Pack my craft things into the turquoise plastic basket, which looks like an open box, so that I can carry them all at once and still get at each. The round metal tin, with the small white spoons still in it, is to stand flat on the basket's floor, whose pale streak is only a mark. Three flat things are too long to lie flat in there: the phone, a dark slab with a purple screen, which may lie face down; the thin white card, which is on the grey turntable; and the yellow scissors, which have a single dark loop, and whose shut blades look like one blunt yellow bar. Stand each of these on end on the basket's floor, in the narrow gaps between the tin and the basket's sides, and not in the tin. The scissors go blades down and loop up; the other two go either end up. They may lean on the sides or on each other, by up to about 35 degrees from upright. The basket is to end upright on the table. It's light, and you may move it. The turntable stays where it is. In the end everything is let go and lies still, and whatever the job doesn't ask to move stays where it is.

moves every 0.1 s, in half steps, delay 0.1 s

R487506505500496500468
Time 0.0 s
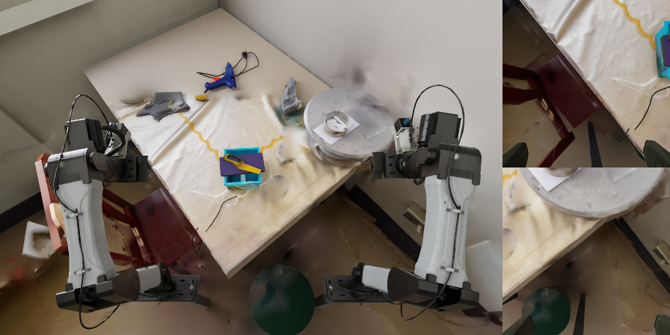C560 R588663343500588548600500501092 L412663343500588547600500501092

R475510510502492500468
R439524524504482502484
R412532535508476503500
R390538537508472503500
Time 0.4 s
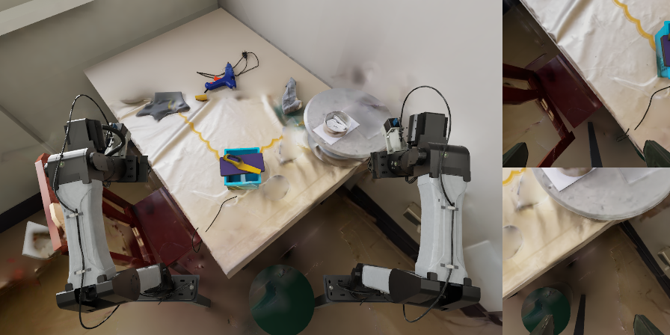C560 R580668347494588548599500512061 L412663343500588547600500501092

R384540536508472503500
R384540536510472503500
R384544538508472503500
R383550540506470503500
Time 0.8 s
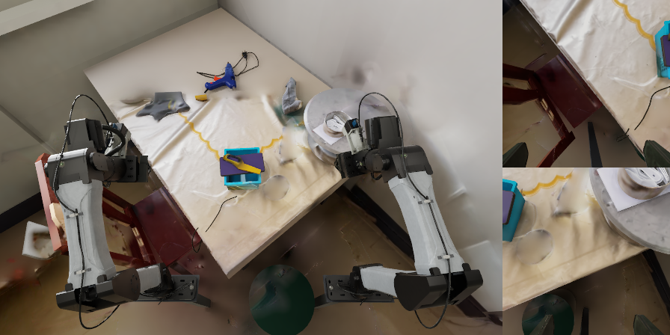C560 R559674354482584551595501532061 L412663343500588547600500501092

R383554544504470502500
R383556542504470502500
R381554542504468502500
R379554540504466502500
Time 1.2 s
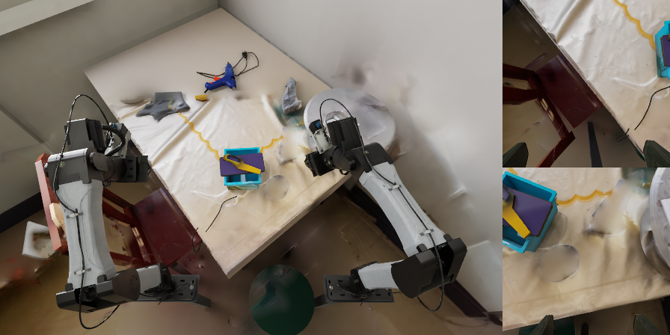C560 R538684363472582550587500549061 L412663343500588547600500501092

R377554540504464502500
R373552539506462503500
R369544541508460505500
R367530547511458507500
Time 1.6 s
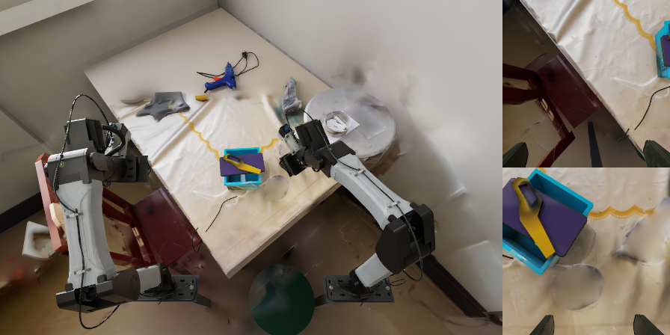C560 R519697369463582544577500564061 L412663343500588547600500501092

R364522551513458509500
R362522550513456507500
R361526546511456507500
R363524544511456509500
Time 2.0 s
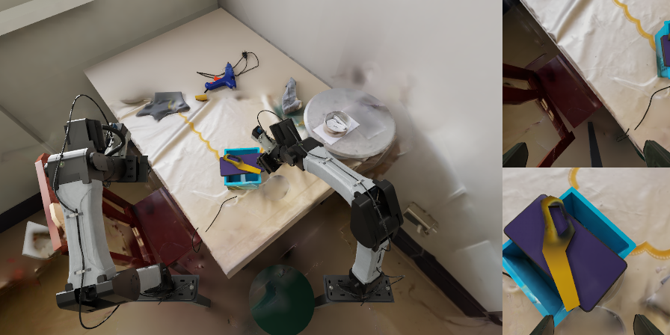C560 R499705378453580538563499578061 L412663343500588547600500501092

R365522543513458509500
R382514538513462509500
R396508530511466509500
R424498520509474509500
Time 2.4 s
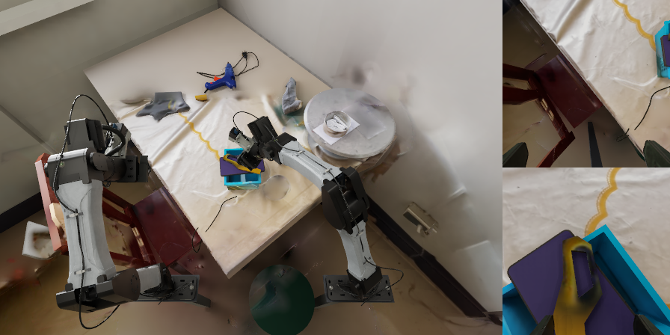C560 R481712385445577532548497588061 L412663343500588547600500501092

R444494512507480507500
R463488504505486507500
R474486501506490505500
R478486498504492504500
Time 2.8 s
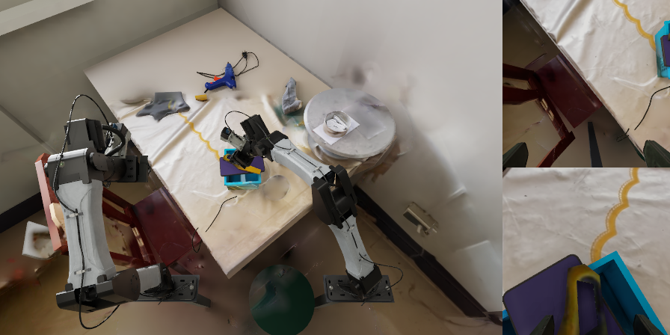C560 R477713386442576530543496590061 L412663343500588547600500501092

R480486498504494504500
R480486498504494504500
R480488498502494504500
R482490498502496504500
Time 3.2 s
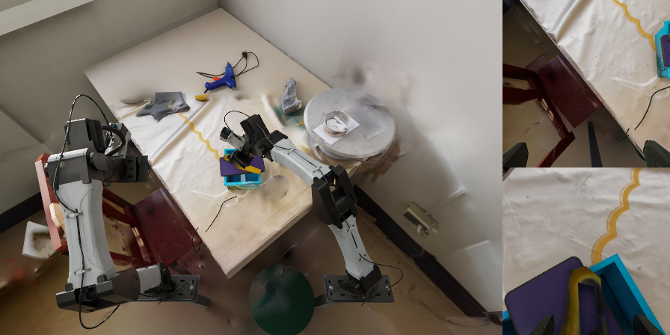C560 R476712386441575530541496591061 L412663343500588547600500501092

R490496497
hold
hold
hold
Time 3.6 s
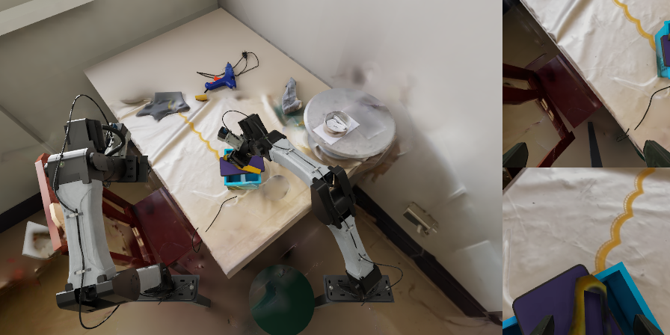C560 R474711386440575529540496592061 L412663343500588547600500501092

hold
R498504502
R498508504
R496518504498500502500
R492526503496500502500
R494532499494500501500
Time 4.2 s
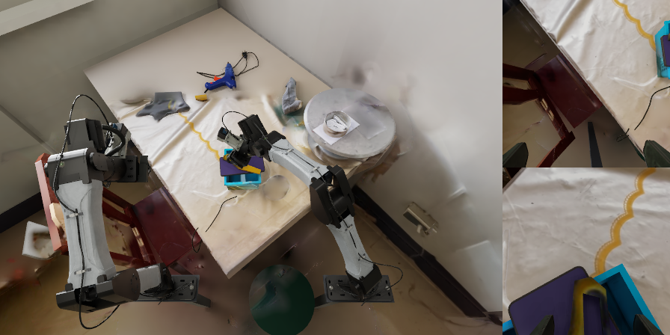C560 R473714386440574529540496592061 L412663343500588547600500501092

R498534500492500499500
R500526500494502499500
R502518500
R502510500
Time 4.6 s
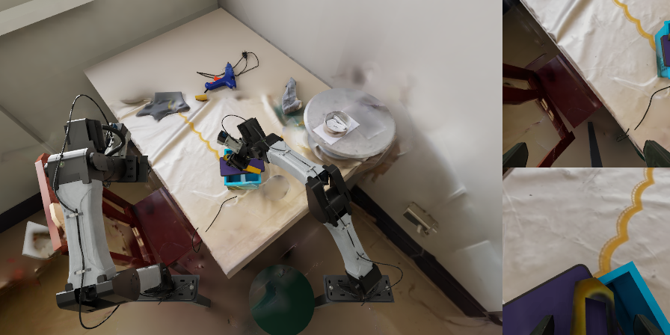C560 R473719386440575527539498592061 L412663343500588547600500501092

R502508498496502500500
R504510496494502497500
R504510496
R504504498496502500460
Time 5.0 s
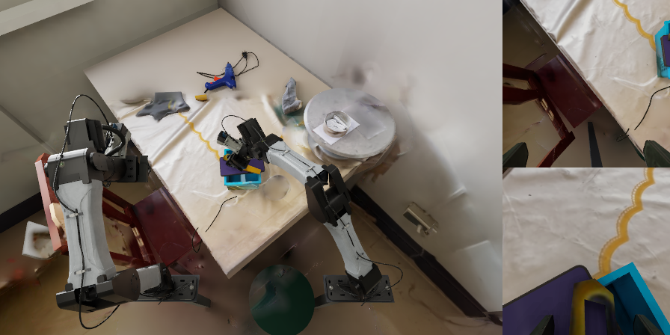C560 R473719386440576527539499592061 L412663343500588547600500501092

R504502500498502500460
R504502500498502500480
R504504500498504500480
R504502500498502500480
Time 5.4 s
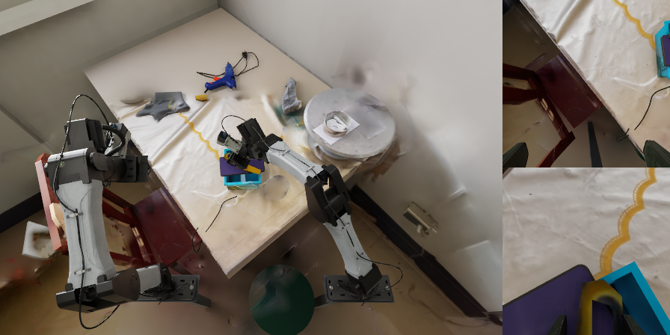C560 R473719386440575526539499592042 L412663343500588547600500501092

R504502500
R504494500
R504486500502502500490
R514462497504506502490
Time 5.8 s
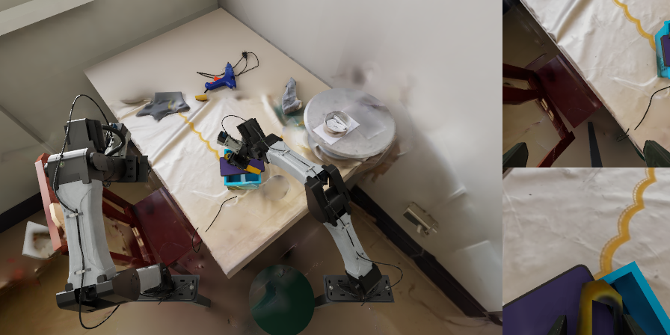C560 R473719386440576526539500592042 L412663343500588547600500501092

R525440494506512505490
R564422484506530503490
R599406478508546503490
R625398476510562503490
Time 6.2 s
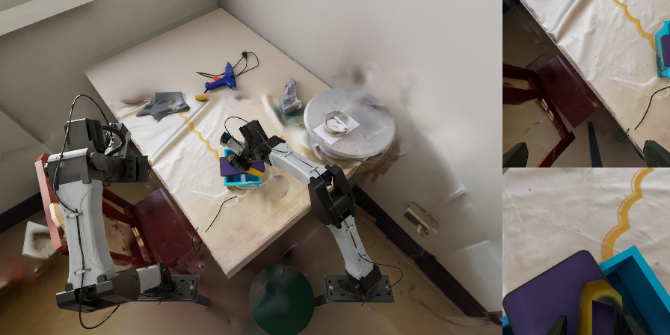C560 R479717382444577529548501588042 L412663343500588547600500501092

R639398482510572503490
R652422485508578503490
R658446486506582501490
R650476483506576499490
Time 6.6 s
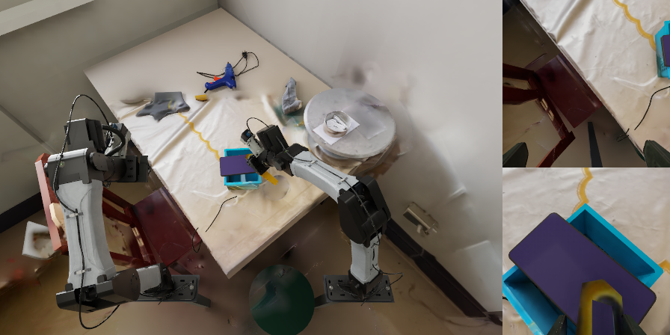C560 R499707376457577547574501567042 L412663343500588547600500501092

R638492484506572499490
R614520487508558501490
R594542489508548501490
R569574489506532499490
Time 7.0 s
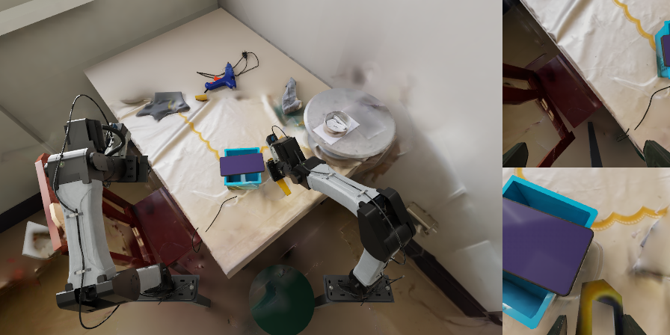C560 R516713373473577558590500543042 L412663343500588547600500501092

R552596487504522498490
R537598490504514496490
R531608489499510494490
R529592489495508491490
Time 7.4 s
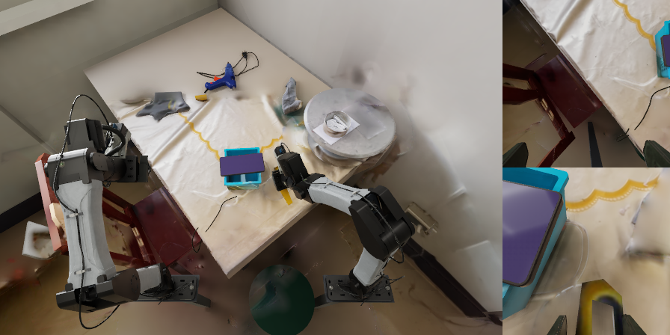C560 R520729372476575561593501536042 L412663343500588547600500501092

R525564492497506492490
R520534500501506494490
R518522502501506494490
R520516500501504494490
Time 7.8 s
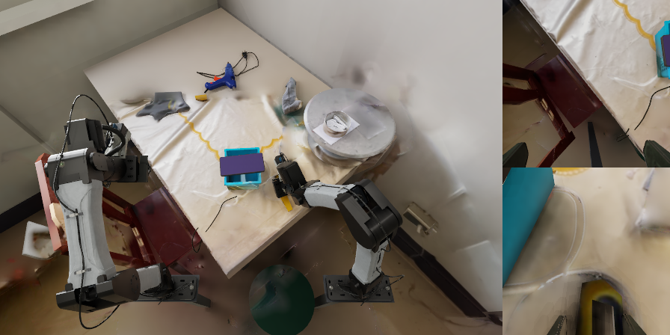C560 R520738371477578559593500536042 L412663343500588547600500501092

R518512502501504494490
R518506502503504494490
R518504504503504494490
R516500504504504496490
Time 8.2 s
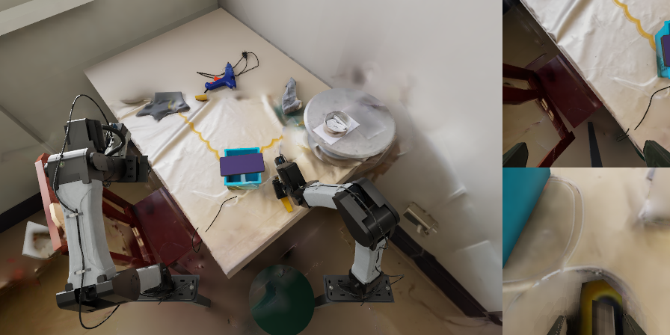C560 R521739370478579558593500536042 L412663343500588547600500501092

R516498504504504496490
R516500504504504496490
R518500502503504494490
R516500502502504496490
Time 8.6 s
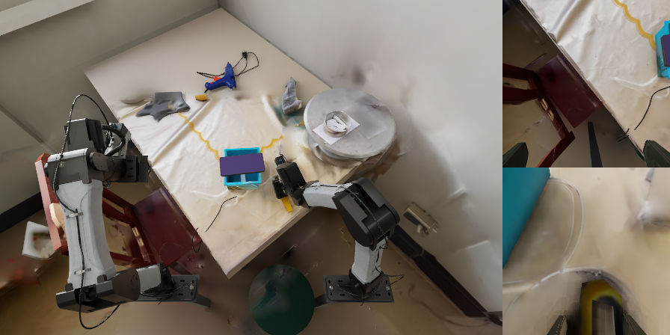C560 R521739371479578559594499535042 L412663343500588547600500501092

R512500501
R508498501
R506498499
R506498499
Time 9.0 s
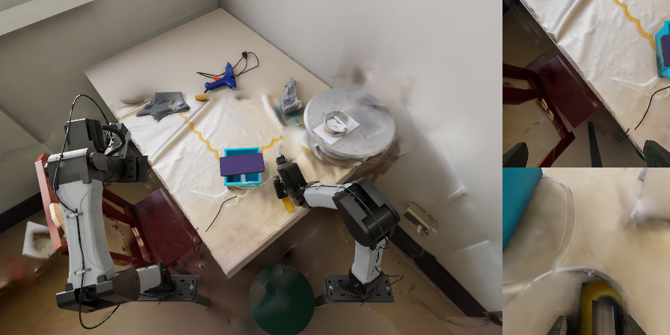C560 R522740371480578560594498534042 L412663343500588547600500501092

R504498498
R504498498
R504498498
hold
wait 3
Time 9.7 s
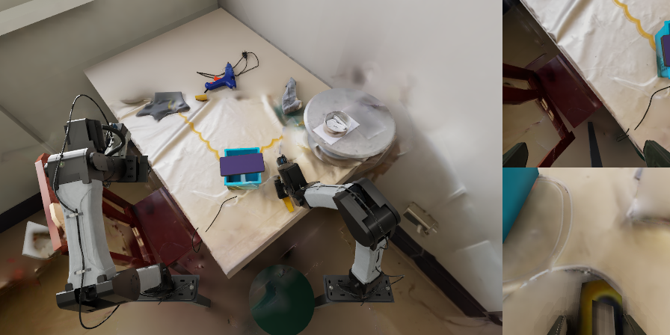C560 R523740371480578560594498533042 L412663343500588547600500501092

R498498500500500500522
R498498500500500500522
R496498502500498500516
R494498499
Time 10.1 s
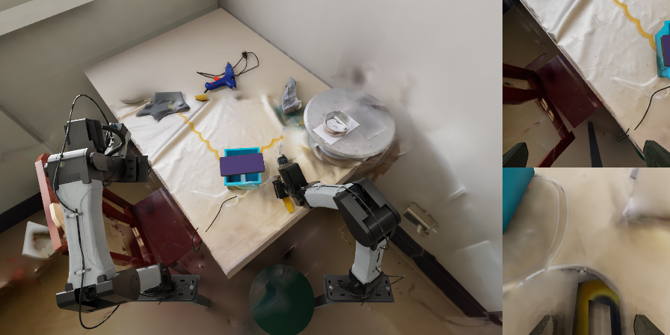C560 R524740371482578560594497533062 L412663343500588547600500501092

R492498499 L511508507496494496500
R494498499 L521516512493486491500
R494490499 L547538529484466480500
R494482499502498502500 L568554543477450472500
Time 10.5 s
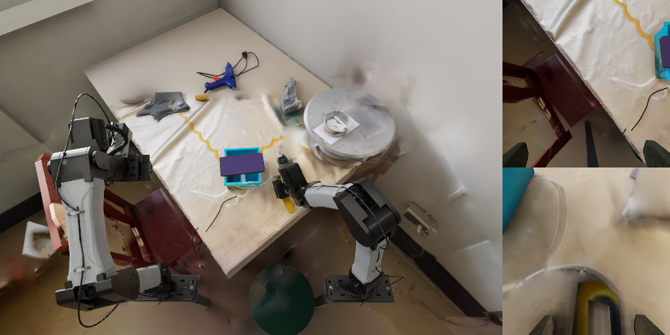C560 R524740371482578560594497533062 L415665344501590544600497505092

R494460501506498505500 L583570553471434465500
R491438505511498509500 L587574557470422461500
R503408514511498509464 L590572559470414461500
R518396520509498507464 L592568560470412459500
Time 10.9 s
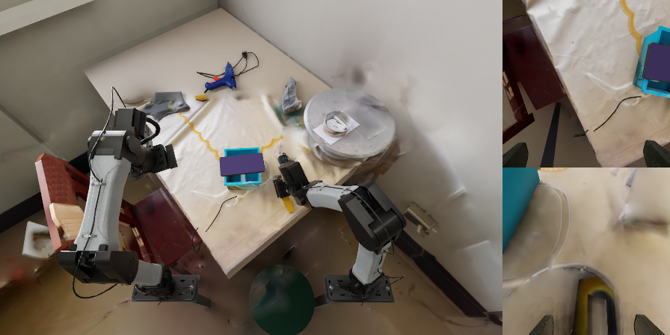C560 R524733370481577560594497534045 L430678353507596527592483536092

R539378536507498507482 L596564564472412459500
R543354557509496507500 L602554567474412457500
R546340563511492507500 L610550567475414453500
R544338565513490507500 L614550566473414451500
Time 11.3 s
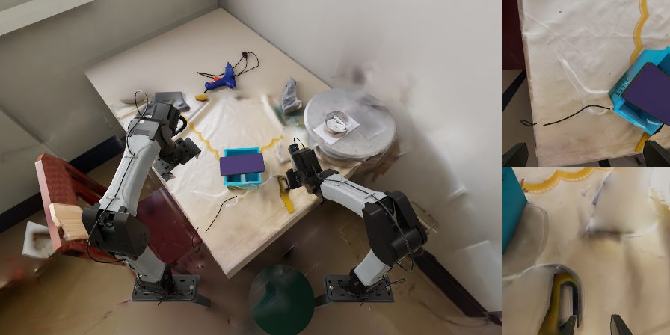C560 R535717374483580558595497531027 L444691363514598514566480573092

R546348561511488507500 L616552564471416451500
R548356561510486505500 L618552562469418451500
R551370568508484503500 L618554562467418450500
R551382573506482501500 L621554560467420450500
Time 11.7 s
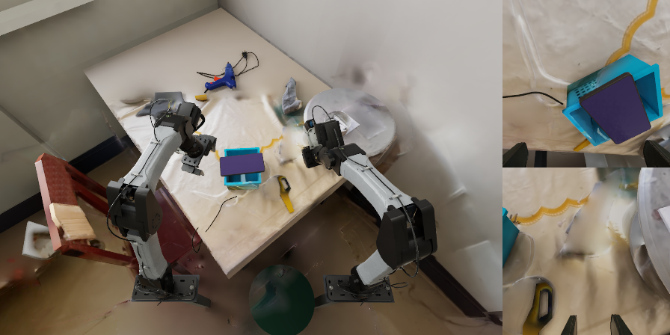C560 R547695381482580558594497533027 L460703374530595510527482595092

R551430588498478498500 L600552546468432459500
R553470596492474495500 L579550530467446469500
R544502597490472495500 L551540515474466479500
R537514590493472493500 L535534512481480488500
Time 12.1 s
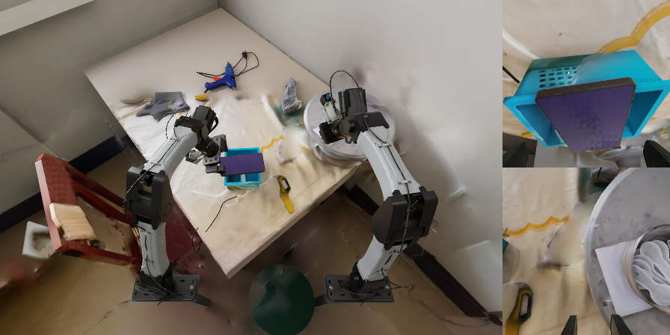C560 R559686394481584551592497540027 L471715379540591506496496600092

R519510570496476496500 L525520509491492491500
R509504553500482498500 L523510508495496493500
R499500534504486500500 L521500508499500494500
R495498526506492503500 L521496508501500494500
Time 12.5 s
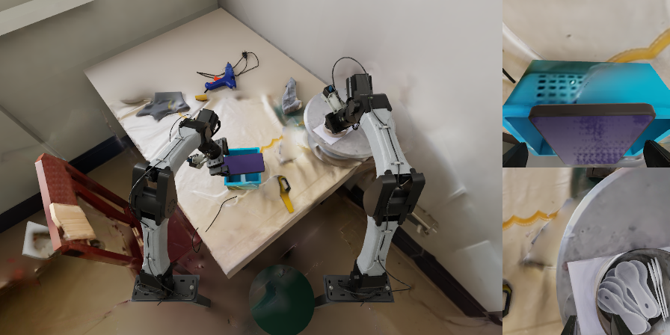C560 R562687402479586546588495548027 L472719379541591503491501600092

R494502518504494504500 L519494508501502492500
R496502518 L519492508501502492500
R496502518 L519492508503502494500
R496502518 L519494508503502494500
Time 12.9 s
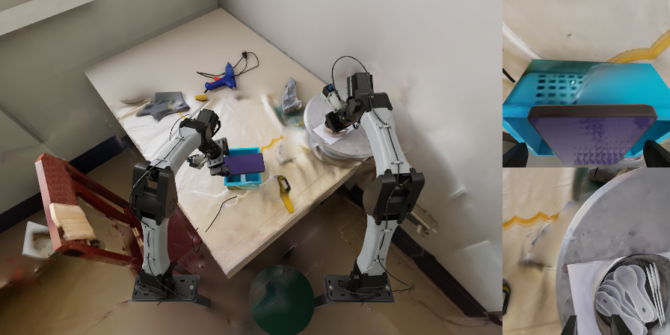C560 R562687402478585547587495550027 L472718379541591503491501600092

R495506514 L516496506
R497506510 L512496503
R499502508 L506498503
R500498504
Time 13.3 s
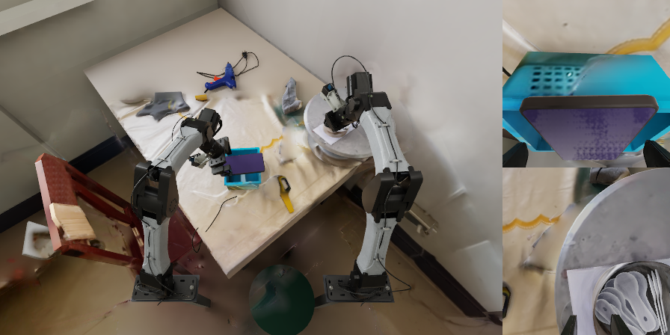C560 R562688403476585546586497550027 L474718380543590503492501600092

R500496502
hold
hold
L500502504
L499504506502500502500
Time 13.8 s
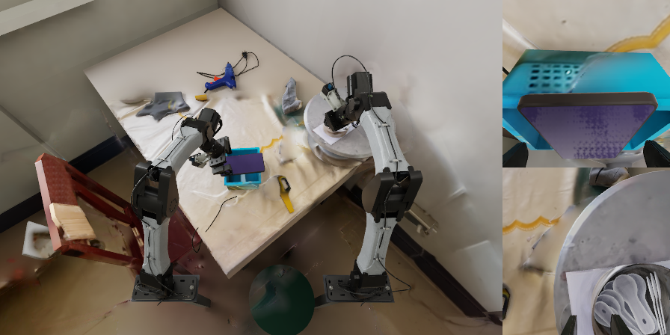C560 R562688404476585547586497550027 L474718380543590503492500600092

L500508504
L498510502
L496516500498500504500
L494524495494500503500
